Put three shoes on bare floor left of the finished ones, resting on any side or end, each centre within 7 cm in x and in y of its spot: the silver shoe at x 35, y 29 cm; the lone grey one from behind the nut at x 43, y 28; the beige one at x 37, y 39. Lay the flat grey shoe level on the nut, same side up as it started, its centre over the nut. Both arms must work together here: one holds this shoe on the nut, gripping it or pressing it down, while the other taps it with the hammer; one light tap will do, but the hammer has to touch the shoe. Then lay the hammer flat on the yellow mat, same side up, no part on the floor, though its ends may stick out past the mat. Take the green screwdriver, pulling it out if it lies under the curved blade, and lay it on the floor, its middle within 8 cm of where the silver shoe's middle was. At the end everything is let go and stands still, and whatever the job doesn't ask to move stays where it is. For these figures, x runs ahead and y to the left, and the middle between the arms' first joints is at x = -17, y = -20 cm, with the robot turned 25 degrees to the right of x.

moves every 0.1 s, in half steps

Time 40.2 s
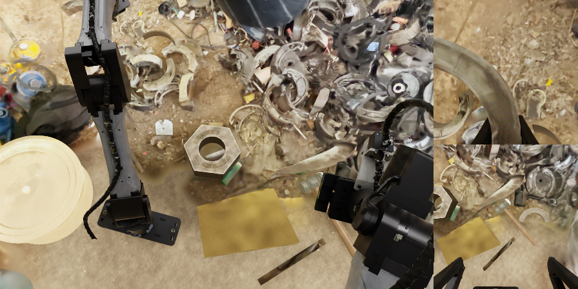C568 R559662291511589544597500475093 L420710434473588539581499559028

L502600544491538504490
L521574533494534500490
L522550530498528501490
L519522531504520499490
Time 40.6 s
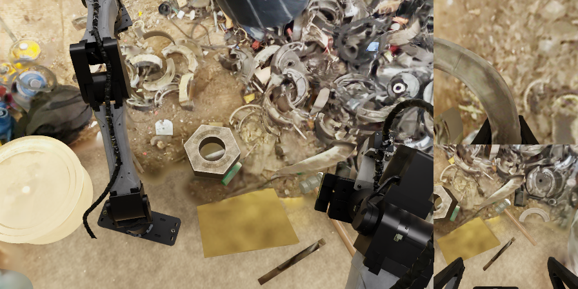C568 R559662291511589544597500475093 L420729434476592530587506549028

L516510530508514499490
L519502527509510495490
L520498524509508495490
L522500519506508493527
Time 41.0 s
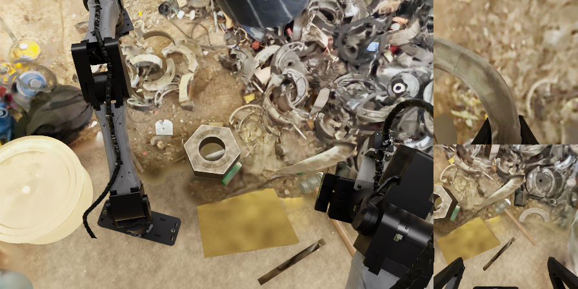C568 R559662291511589544597500475093 L420732434477593529588507547029

L525502516503508492527
L525500514503508492523
L526502511503508490500
L526502511503508490500
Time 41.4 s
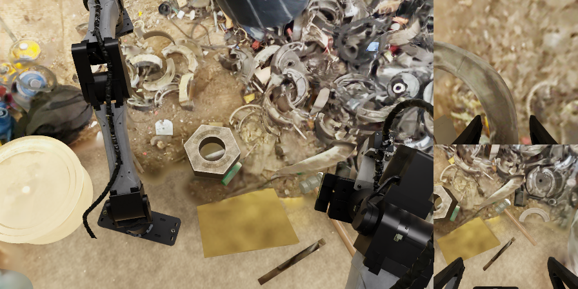C568 R559662291511589544597500475093 L420732435477593529588507547054

L526502511503508490500
L526500511503508490500
L526500511503508490500
L523500510502508493500
L519500505502506495500
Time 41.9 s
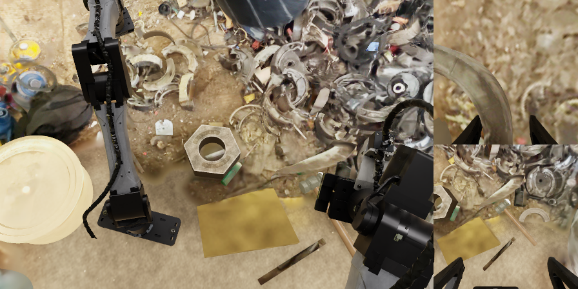C568 R559662291511589544597500475093 L421732436479593531589505546054

L514500503
L511500500
L506500500
L506500498
L506500498
L506500498
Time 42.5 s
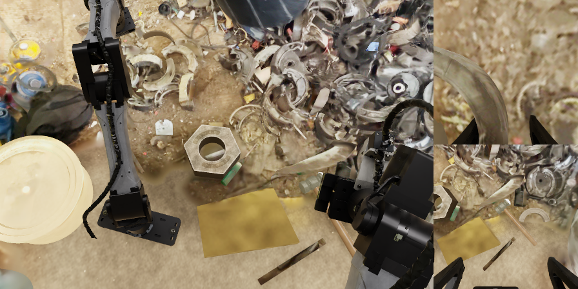C568 R559662291511589544597500475093 L422732436480593531589504545054

R523528508490480491461 L503480492
R544556515481460484461 L501458485
R571596524471442479478 L509426479501504497500
R586622529465432477500 L517394472503506497500
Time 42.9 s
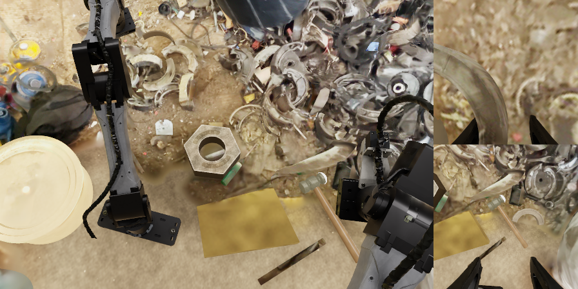C568 R566671292510593536599493491055 L423731435482594530590503544054

R589632530465422477500 L557384459511510496500
R588630528468418478500 L594386449520512497500
R588628524469416480500 L631408434522514496500
R589632519468416484500 L645424442528514494500
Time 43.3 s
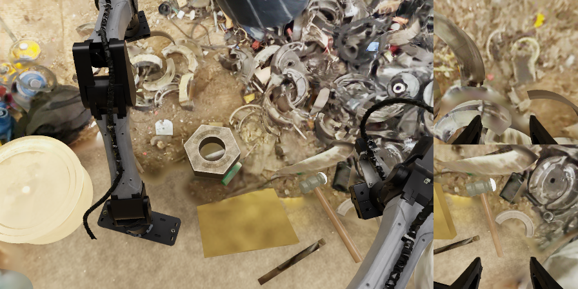C568 R580692296506598521595488529055 L441722422488594532594500534054

R587626514466414490500 L641440443528510494500
R585620510464414495500 L632448442527506492500
R580594514469412497500 L627446445529502491500
R576568518474412499500 L625444445531502490500
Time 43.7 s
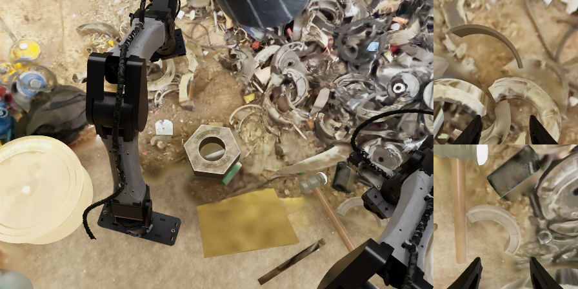C568 R595712300502600506576494565055 L468720408498593537597494522054

R546536508481436501500 L605448449529500491500
R517516494485460501500 L584452457525500492500
R494504479487478505500 L537458484522492496500
R489500478490488506500 L502460506518488497500
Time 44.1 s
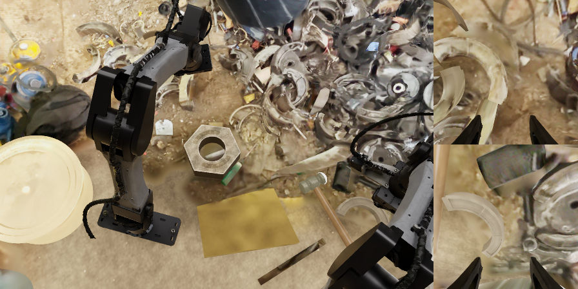C568 R600715302503600503561495579055 L485718399505590542598489514054

R490500480491494505500 L481464518515486501500
R492500484491496505500 L475464518513486501500
R494500485493498505500 L474466516513486501500
R496502491 L474466516513488501500
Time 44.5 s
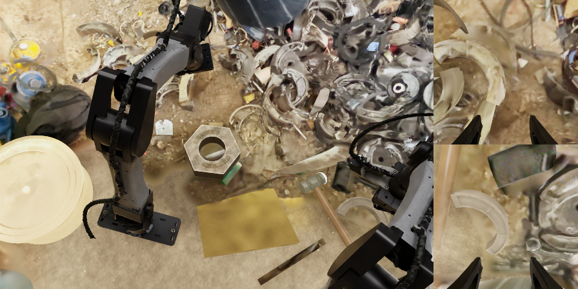C568 R599714301502600501558498581055 L484717400504589545598488515054

R497506493 L477470513511490500500
R499506496 L484478508507492502500
R499506498 L491492504
R500506500
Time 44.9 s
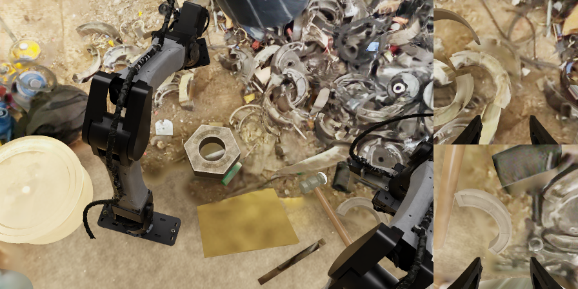C568 R599714300501600500558500581055 L482713401501587549597488519054

R500504500
hold
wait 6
R506530504503502497500 L503526518500502504500
R512560508506502493500 L503550535501502508500
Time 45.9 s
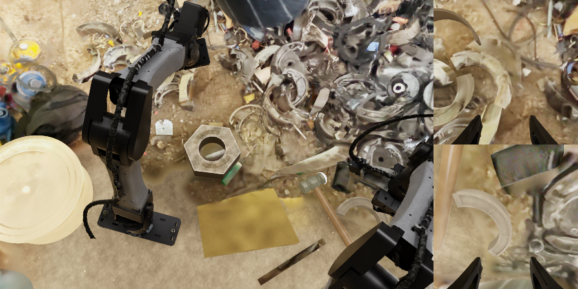C568 R599717300501600499558500581055 L482714402501587549597488520054

R510580505504502494500 L503570546501504508500
R511580506504502494500 L502578549501504508500
R511564506505502496500 L499560541502504506500
R506552504503502497500 L497542537
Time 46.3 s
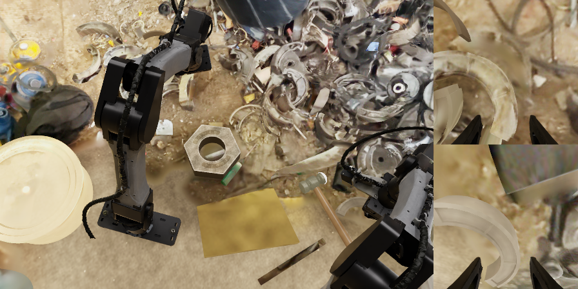C568 R599729299501600499559501581055 L482727405498589545598493519054

R506530504 L497520531505502502500
R504516505 L499508524505502502500
R504506505 L501504519
R501506502 L499504515
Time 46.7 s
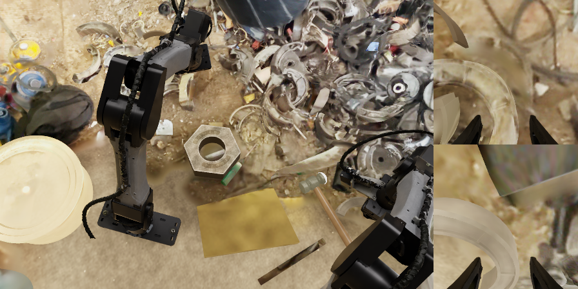C568 R599731299502600500559499581055 L482727408498588547598492518054

R500504500 L499506513
R500504500 L498508511
L499508509
L498504505
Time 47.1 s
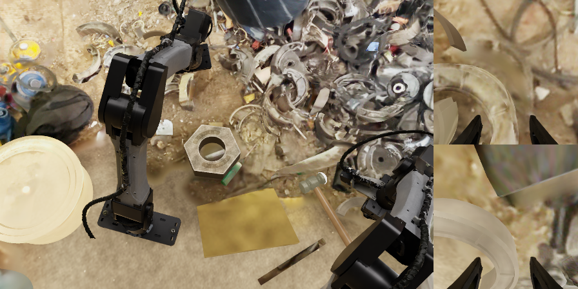C568 R599731299502600500559499581055 L482728409498588547598493518054

hold
hold
hold
hold
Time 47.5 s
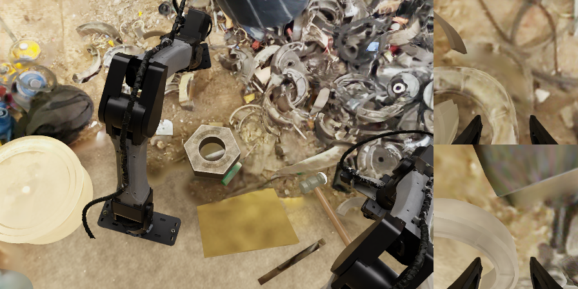C568 R599732299502600500559499580055 L481728409498588548598493518054

hold
R499502498498500501460 L499502498499500498460
R497502499498500501460 L501500497499500498460
R497502499500500500464 L501502497499500498466
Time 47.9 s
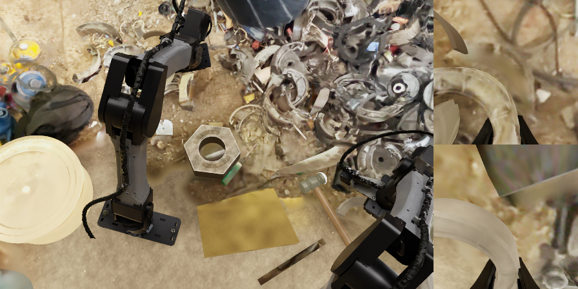C568 R599732299502600500559499580025 L481728409497588547598493518027

R501500502500500500476 L504502499499500498474
R501500502500500500476 L504502499499500498474
R501500502500500500476 L502502499499500498474
R494478496497500503490 L499478498500500500490
R487454490496500506490 L497456499
R482414492496496506490 L492418501501500502490
